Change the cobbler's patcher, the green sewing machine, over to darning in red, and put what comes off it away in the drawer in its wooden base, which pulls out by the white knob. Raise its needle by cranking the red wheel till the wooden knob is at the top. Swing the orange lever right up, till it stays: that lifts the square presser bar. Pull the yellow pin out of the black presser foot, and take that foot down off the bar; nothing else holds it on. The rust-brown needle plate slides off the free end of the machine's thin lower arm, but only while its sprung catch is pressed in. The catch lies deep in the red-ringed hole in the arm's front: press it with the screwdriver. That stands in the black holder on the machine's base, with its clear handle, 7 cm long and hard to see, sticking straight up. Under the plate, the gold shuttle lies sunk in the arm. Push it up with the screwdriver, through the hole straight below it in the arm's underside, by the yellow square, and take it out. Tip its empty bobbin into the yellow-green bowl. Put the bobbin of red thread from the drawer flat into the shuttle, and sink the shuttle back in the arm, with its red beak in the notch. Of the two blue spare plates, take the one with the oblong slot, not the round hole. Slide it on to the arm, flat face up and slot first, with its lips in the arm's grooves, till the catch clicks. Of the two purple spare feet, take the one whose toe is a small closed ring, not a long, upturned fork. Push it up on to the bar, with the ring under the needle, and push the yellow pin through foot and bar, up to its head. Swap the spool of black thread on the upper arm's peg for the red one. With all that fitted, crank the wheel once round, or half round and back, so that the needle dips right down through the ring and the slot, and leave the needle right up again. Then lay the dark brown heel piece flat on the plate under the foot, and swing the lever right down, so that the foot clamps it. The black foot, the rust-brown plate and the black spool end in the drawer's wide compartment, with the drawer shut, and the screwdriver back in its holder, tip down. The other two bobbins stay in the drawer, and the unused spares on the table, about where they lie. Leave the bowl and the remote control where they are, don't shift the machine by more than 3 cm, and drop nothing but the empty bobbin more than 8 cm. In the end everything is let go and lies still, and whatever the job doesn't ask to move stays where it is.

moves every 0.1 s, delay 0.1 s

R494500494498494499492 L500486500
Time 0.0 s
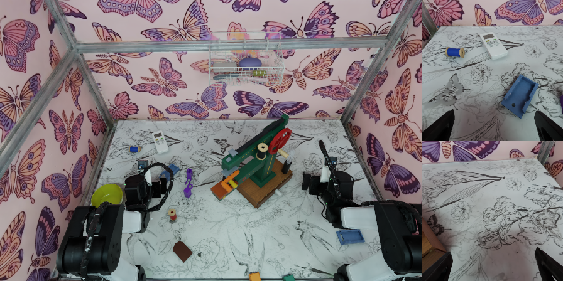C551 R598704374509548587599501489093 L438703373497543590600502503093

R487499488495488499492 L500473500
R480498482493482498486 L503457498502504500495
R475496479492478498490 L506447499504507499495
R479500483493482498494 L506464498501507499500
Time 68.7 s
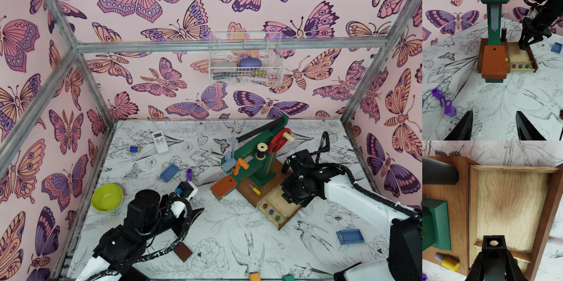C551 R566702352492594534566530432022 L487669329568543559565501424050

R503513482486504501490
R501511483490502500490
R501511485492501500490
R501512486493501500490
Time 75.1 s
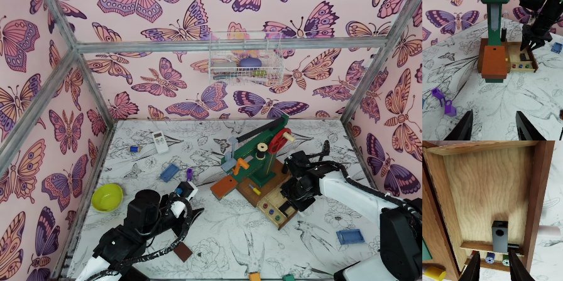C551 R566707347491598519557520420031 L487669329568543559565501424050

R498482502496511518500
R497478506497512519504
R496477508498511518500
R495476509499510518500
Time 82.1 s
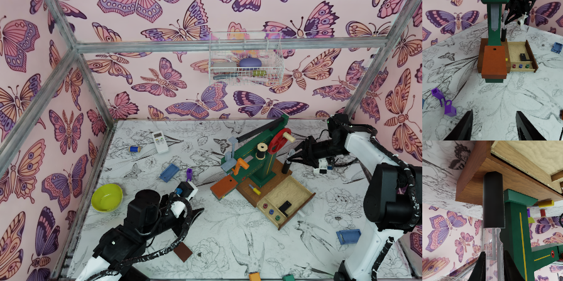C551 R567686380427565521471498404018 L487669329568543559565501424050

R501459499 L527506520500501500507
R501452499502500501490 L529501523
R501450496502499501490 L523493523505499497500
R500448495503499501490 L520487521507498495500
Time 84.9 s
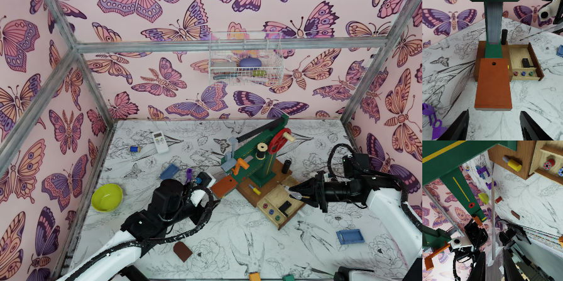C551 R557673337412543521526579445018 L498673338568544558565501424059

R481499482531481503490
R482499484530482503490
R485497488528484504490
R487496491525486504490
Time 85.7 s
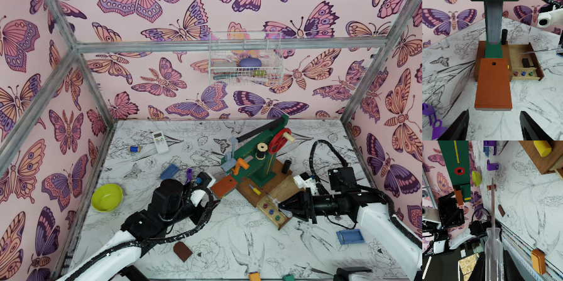C551 R549679329409539511537592486018 L498673338568544558565501424059

R485493499528485504490
R486494501526486504490
R486494505520489505490
R486494508515492505490
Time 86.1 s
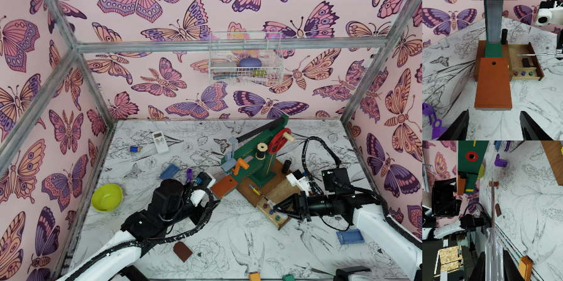C551 R545680328407537507538592512018 L498673338568545558565501424059

R487493509511494505490
R490492507509495504490
R491492507507497504490
R492491508506498504490
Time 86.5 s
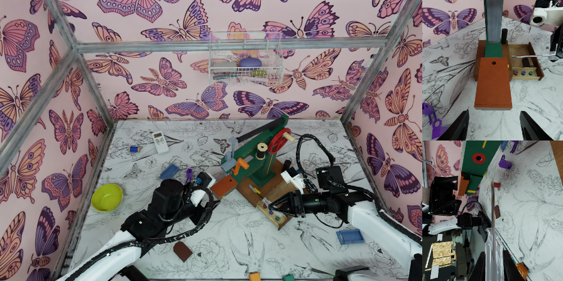C551 R542681330407536505536591520018 L498673338568545558565501424059

R491491510505498504490
R491492510504498503490
R491491510504498503490
R493489509506499503490
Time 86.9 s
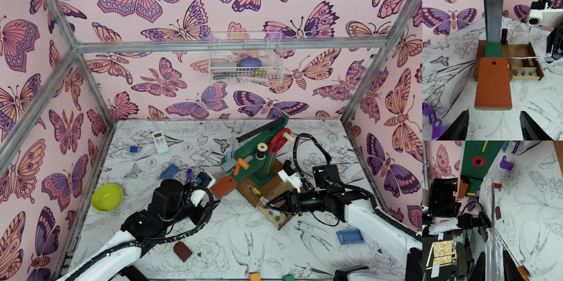C551 R541682331406535505535591520018 L498673338568545558565501424059

R495487509507499503490
R497487508507499502490
R497488507506499502490
R497488507506499502490
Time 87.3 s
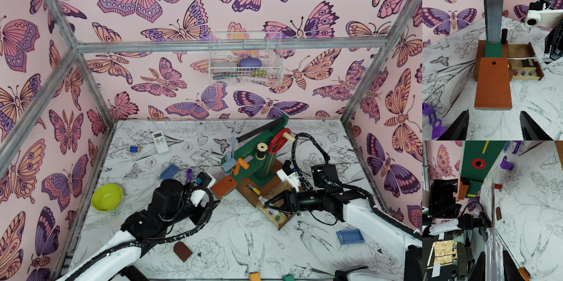C551 R540682332406534504535592520018 L498673338568545558565501424059

R497489506506499502490
R498491505505499502490
R498494503504499501490
R499496501
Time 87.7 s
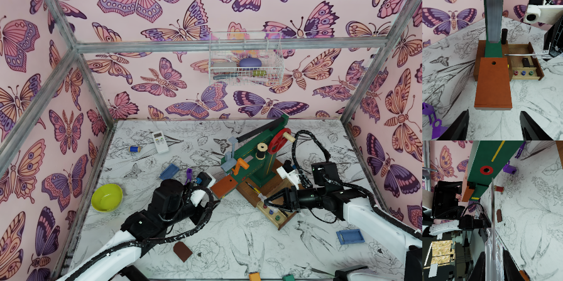C551 R539680333406534505534591523018 L498673338568545558565501424059

R499497500
hold
hold
hold
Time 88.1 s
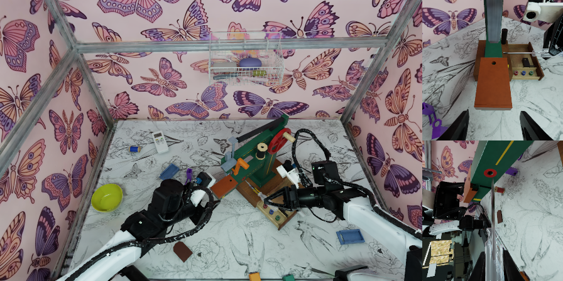C551 R539679334406533505534591525018 L498673338568545558565501424059

R499500500 L504500503
R498499501500500501490 L508501507
R498499502 L511501510
R498499503500501501490 L512498510
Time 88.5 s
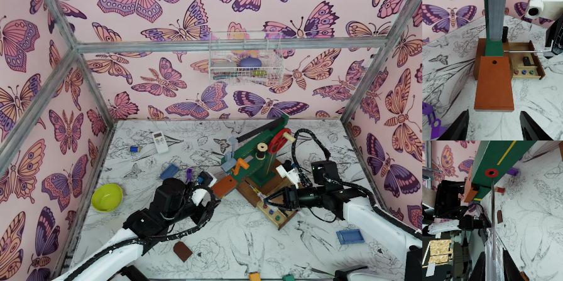C551 R539679334406533505533591526018 L499675339567547557565500424059

R498500503 L512493509504501497500
R499500502 L511490509504500496500
R500502501 L510490508504500496500
R500502500 L511491508504500497500
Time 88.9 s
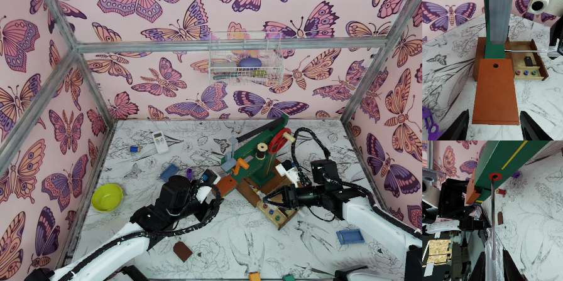C551 R538678335405532506532590528018 L501676341567548557565500424059

R500503500 L510492507503500497500
R500503500 L508492506503500497500
R500503500 L505492504503500497500
R500503499 L504492503503500497500
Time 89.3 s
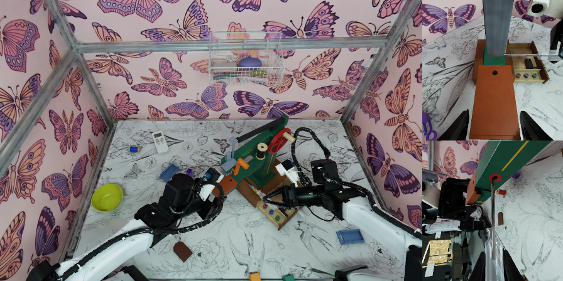C551 R538678335405532506532591527018 L503676342567547557565501424059

R501503499 L503492502502500497500
R501503499 L503493502502500497500
R501503499 L503493502502500497500
R501503499 L503494501
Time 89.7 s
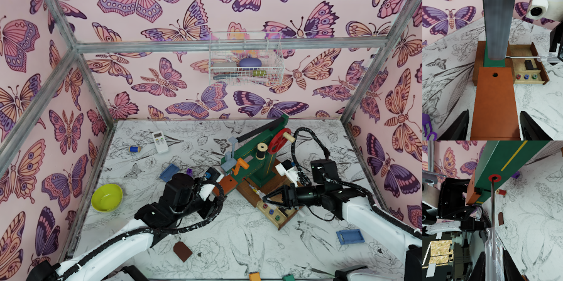C551 R538678335405532506532591526018 L503675343567546558565501424059

R501503499 L502496501
R501503499 L501498500
R501503499
hold
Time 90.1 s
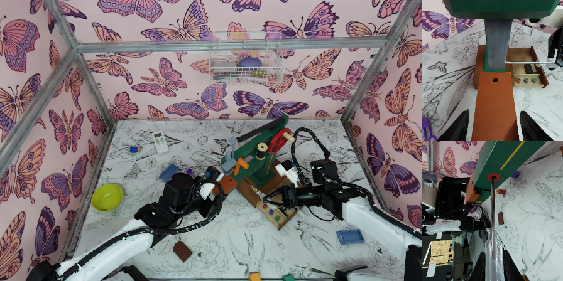C551 R538678335405532506532591526018 L504674343568544559565501424059

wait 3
R500500501
R499500502
R499499503
R498499504
R498497505
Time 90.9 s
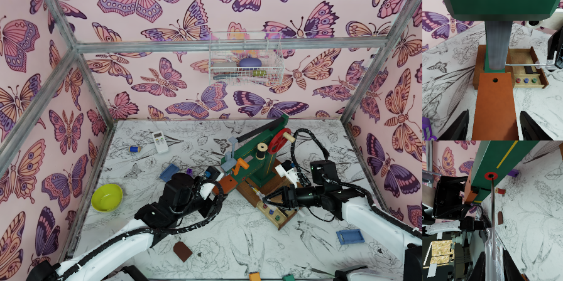C551 R538679335406532506533591525018 L504674343568544559565501424059

R498496505
R496495506
R495495506
R495494506
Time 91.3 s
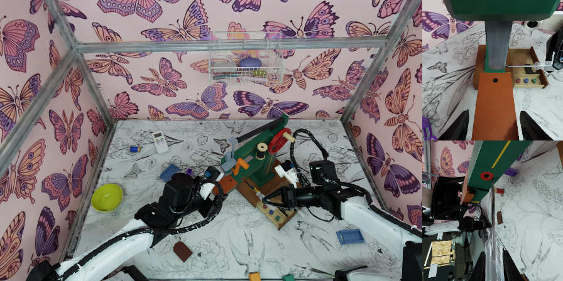C551 R538680335406533505533591524018 L504674343568544559565501424059

R496493505503500501490
R496493506503500501490
R496493506504500501490
R497493506504500501490
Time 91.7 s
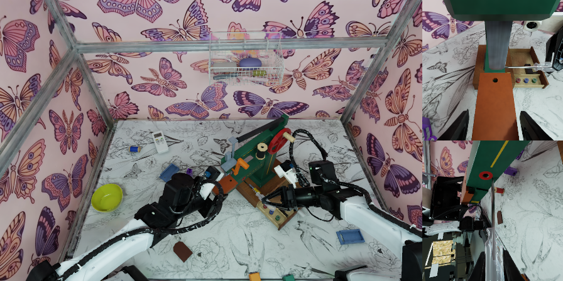C551 R538680335406533505533592523018 L504674343568544559565501424059

R497493506504500501490
R497493506504500501490
R497493506504500501490
R499493504504500501490
R501493502504500501490
R502493502504500501490
R504494499504500501490
R505494496504500501490
R505494495504500501490
R505495495
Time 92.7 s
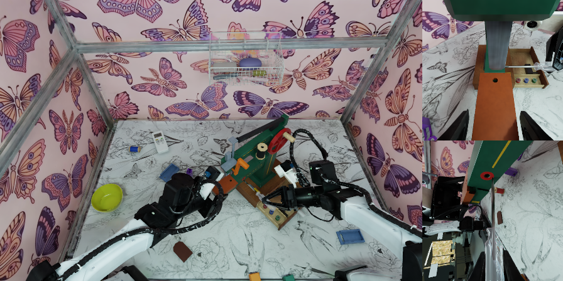C551 R538680335406533505533591524018 L504674343568544559565501424059

R503497495
R503498496
R502498496
R502498496
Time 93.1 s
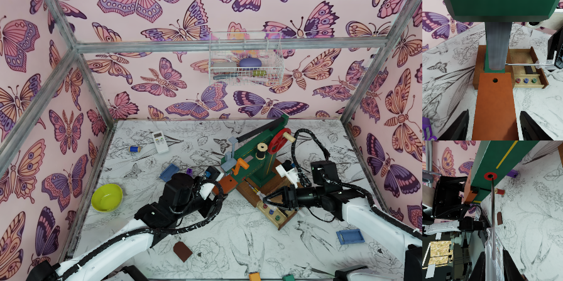C551 R538679335406532506533591526018 L504674343568544559565501424059

R502498496
R501499496
R501499497
R500499498
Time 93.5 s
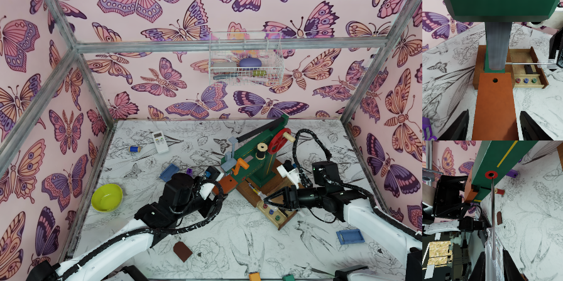C551 R539679334406533507533591526018 L504674343568544559565501424059

hold
hold
hold
hold
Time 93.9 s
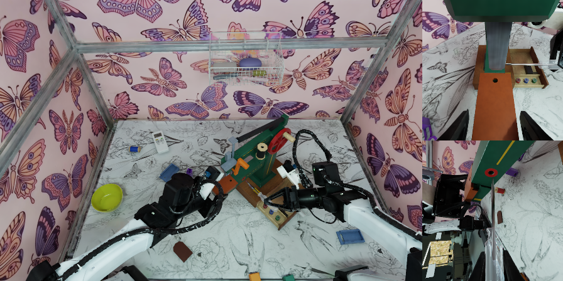C551 R539679334406532506533591526018 L504674343568544559565501424059

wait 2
R499499501
R497499501
R497499502
R497498503500500501490
R497498504
R496498505
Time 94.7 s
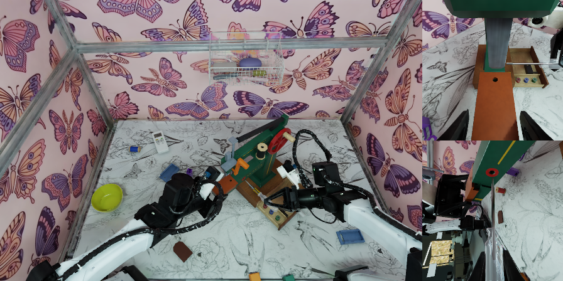C551 R539679333405532506532591525018 L504674343568544559565501424059

R496498505
R497499504
R497499503
R497499503
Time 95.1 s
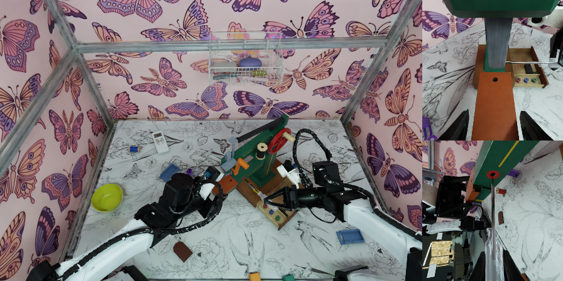C551 R539678334405531507532591526018 L504674343568544559565501424059

R497499503
R497499503
R498499503
R499498502
R499498502
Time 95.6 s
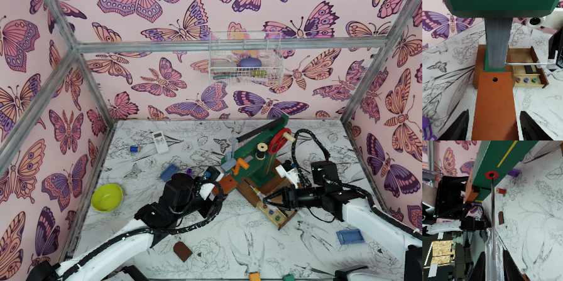C551 R538679334405531506532592525018 L504674343568544559565501424059

R500498501
R500498501
hold
hold
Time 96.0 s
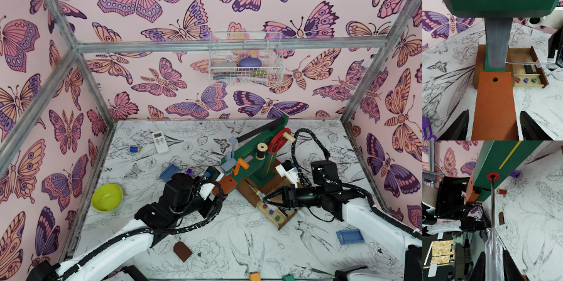C551 R538679334405531506532591525018 L504674343568544559565501424059

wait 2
R500501501
R499501502
R499501503
R498501503
R498501504
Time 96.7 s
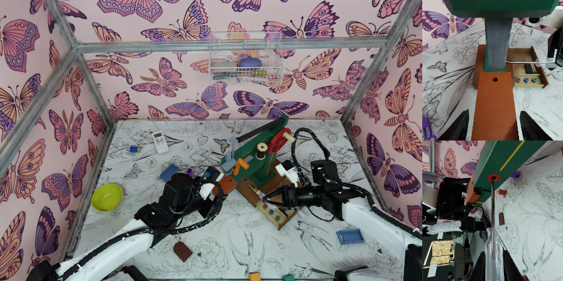C551 R538678335405531506531591525018 L504674343568544559565501424059

R498501504
R497500504
R496500504
R497500503
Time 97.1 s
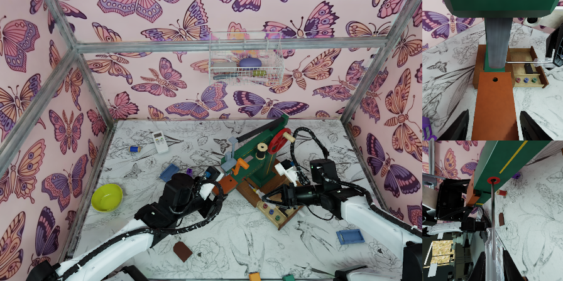C551 R537678336405531506531591526018 L504674343568544559565501424059

R498500503
R499500503
R499500503
R499500503
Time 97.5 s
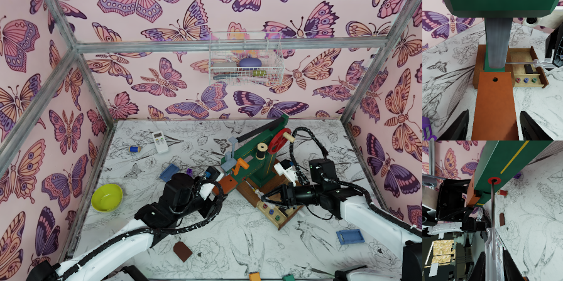C551 R537678336405531505531592525018 L504674343568544559565501424059

R499500503
R500501502
R500500502
hold
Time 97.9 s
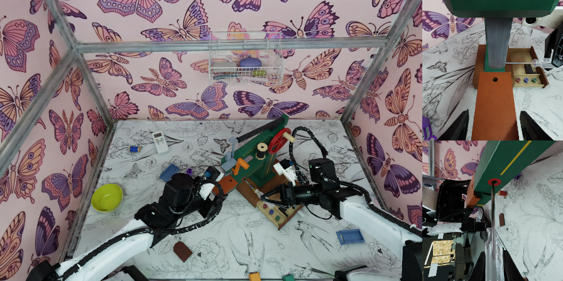C551 R537678336405531506531592525018 L504674343568544559565501424059

R498500503 L500500500500500500473
R496500505 L500500500500500500473
R497500505 L500500500500500500485
R496500506 L500500501500499500489
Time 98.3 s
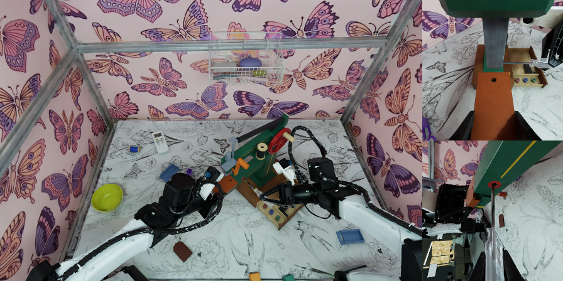C551 R536678337405531506532591525018 L504674343569544558564501423044

R496499506 L500500501500500500489
R496499506 L500500501500500500489
R498499504
R498499504
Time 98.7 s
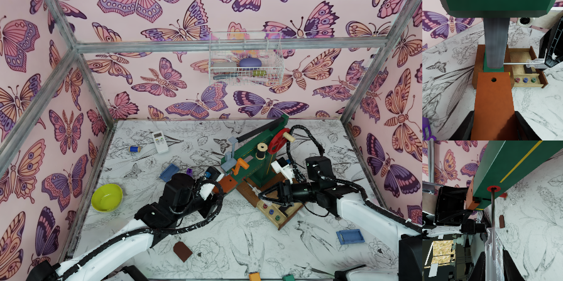C551 R535678338405531505531592525018 L504674343568544558565501424044

R499499504
R499499504
R499499504
R498499504
R498499504
R499499504
R499499504 L497501498
R499499504 L494501497
R498499504 L494501497
R499499504 L493501495500499501490
R499499504 L492502494
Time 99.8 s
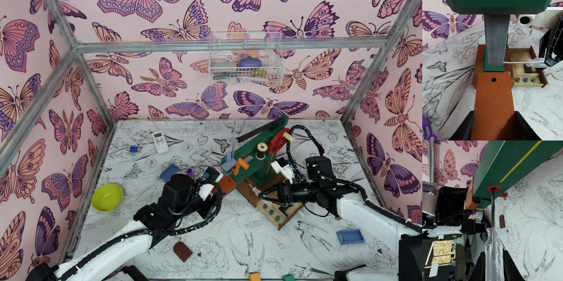C551 R535678338405531505531592525018 L503674343568544558565501424044

R499499504 L492502494
R499499504 L492502494
R499499504 L491502494
R499499504 L492502495
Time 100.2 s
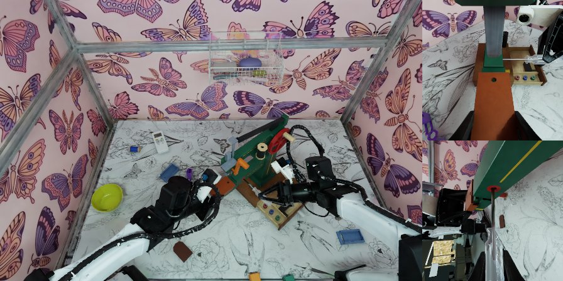C551 R535678338405531505531592525018 L502674341568544559565501424044

R499499504 L494502496
R499499504 L496503498
R499499504 L497502499
R499499504 L497502499
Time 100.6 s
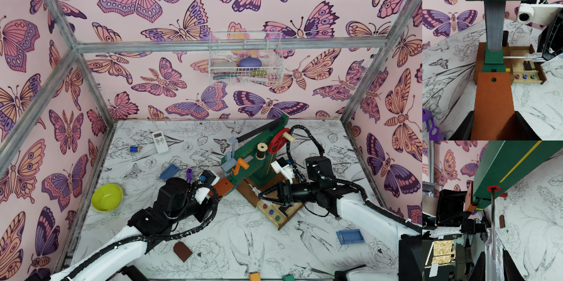C551 R535678338405531505531592525018 L501674340568544559565501424044

R499499504 L497502499
R499499504 L497502499
R499499504 L498502499
R499500504 L499502499
R499499504 L499502500
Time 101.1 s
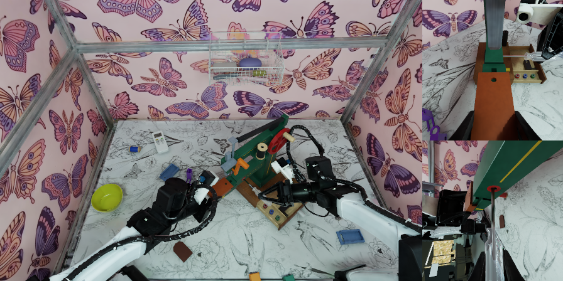C551 R535678338405531505531592525018 L500674340568544559565501424044

R499499504 L499502500
R499499504 L499502500
R499499504 L499502500
R499499504 L499502500
R499499504 L499502500
R499499504 L499502500
R499499504
R499499504
R499499504 L500502499
R499499504
R499499504
R499499504
R499499504
R499499504
R499499504
R499499504
R506500496 L491502492
R513500488 L482502485
R520500480 L475502479
R524501472 L474502478
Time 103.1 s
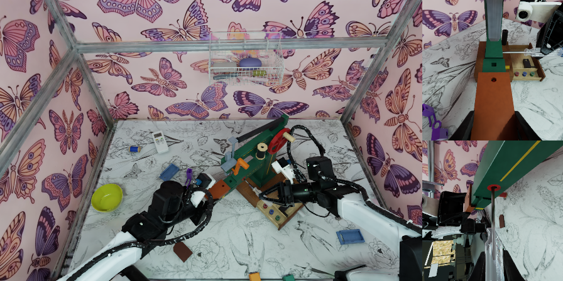C551 R535678338405531505532592525018 L498674338568543559565501424044

R525501473495502500490 L475502478498501502490
R525500474489504501490 L476501478498501502490
R520504477480505501490 L489505471494504503490
R517505480475507502490 L504509461491508505490
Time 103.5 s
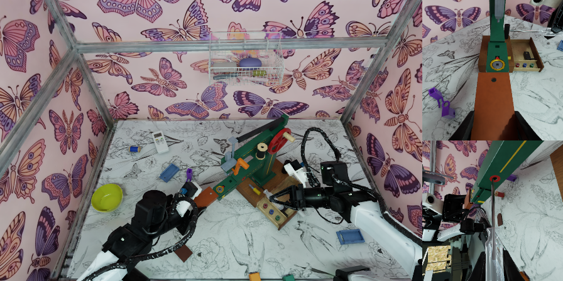C551 R544676334406532512534591524018 L488674331566545561567502426044

R511505483478505502490 L511506467492509503490
R509500487479505503490 L517503475492507504490
R509496491479506503490 L519497485494503504490
R509493495480507504490 L533492492495503505490
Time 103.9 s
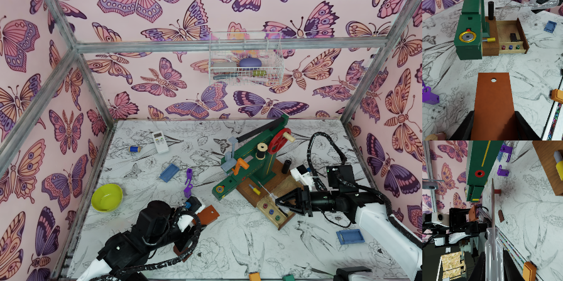C551 R547677332407535513536593506018 L490681319567556548559499419044

R509491496480507504490 L542486500496501505490
R506494494483505504490 L537481508499498502490
R508492498480507504490 L538478515502496499490
R511491502477510504490 L541476520504496496490
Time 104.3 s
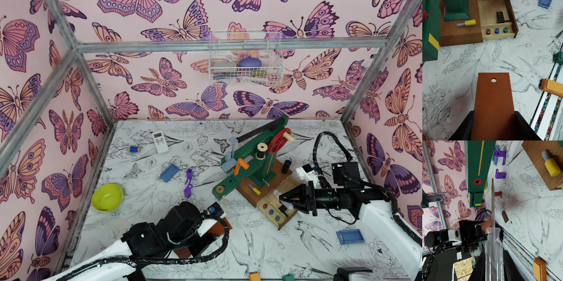C551 R550674333408536516535593492018 L499686315560571537554499416044

R515488507473513504490 L550473525505496494490
R516487509471514503490 L556473526505497493490
R515489510470513503490 L557473527506497492490
R515491509470513503490 L558473528506497491490
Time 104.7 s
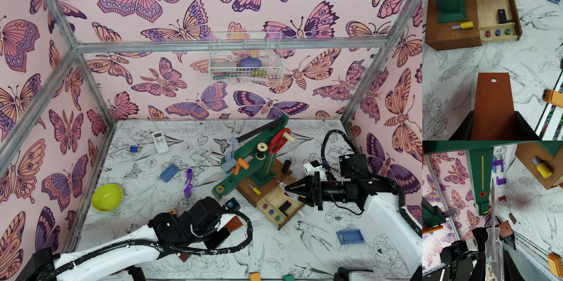C551 R554669339409537521530591472018 L509688319554575537555502416044

R512497504475511502490 L549474524506497490490
R512498506474512502490 L546476523506497490490
R513496509473513502490 L546477522505497490490
R515494515472514502490 L550479523505497490490
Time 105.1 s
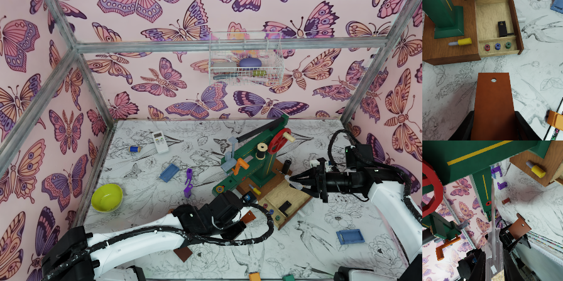C551 R558665344411539524524584452018 L520688325553576539556504417044

R516494514473513501490 L551481524505497490490
R513498509475511501490 L553483525505497489490
R510501504477509502490 L555485527505497489490
R507504500480508502490 L553484526505497489490
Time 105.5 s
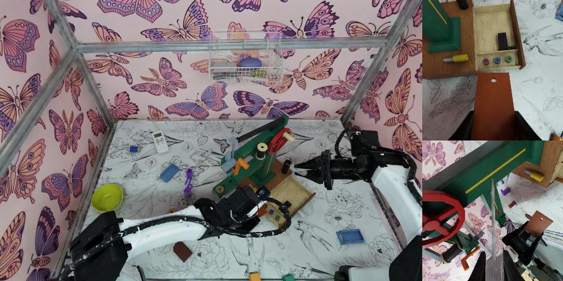C551 R562661351414543527517574436018 L531691330551576540557505418044

R509502505479509502490 L553485526505497489490
R511500511477511501490 L554485527505497489490
R510500509480510501490 L545484522505498489490
R510502511477511501490 L542486522505497489490
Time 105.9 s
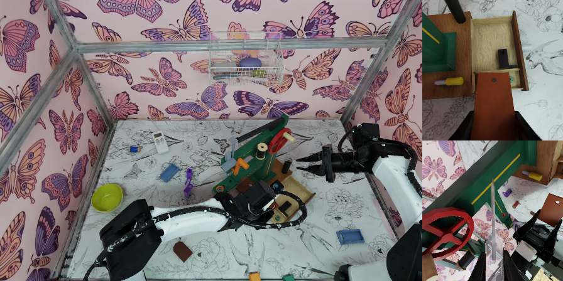C551 R564659356416546528511565425018 L542694337551575542559505419044

R511503512473513502490 L541487524504497489490
R511503519470514502490 L546488528505497489490
R510505520469515502490 L547490529505497489490
R508507518468516502490 L546491529504497489490
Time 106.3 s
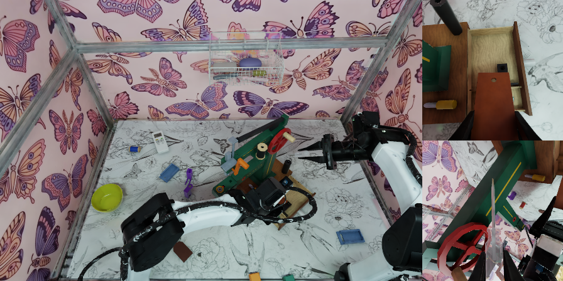C551 R566657364418550528502551414018 L550697342552574543560505420044

R506509517468516502490 L546491530504496488490
R504510517468516501490 L546493534504496488490
R502512516468515501490 L545494537505495488490
R500512507473512501490 L536491531504496489490
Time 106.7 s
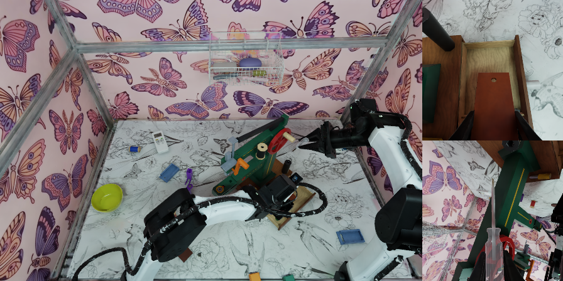C551 R568657374422556528488531406018 L561701348553572545561504421044

R499514504475511501490 L531492528504496489490
R499513501477510501490 L528493524504497489490
R498512502479509501490 L528493523504497489490
R498516500481507500490 L524496519504498489490
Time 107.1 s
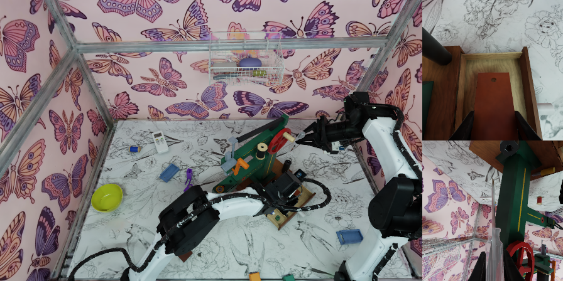C551 R568659380424560526479515403018 L566706354553571546563504422044

R499519497483506500490 L520496515504498490490
R499519495485505500490 L519493513504498490490
R500516494488504500490 L518491512504498490490
R500516493490503500490 L516489511503498491490
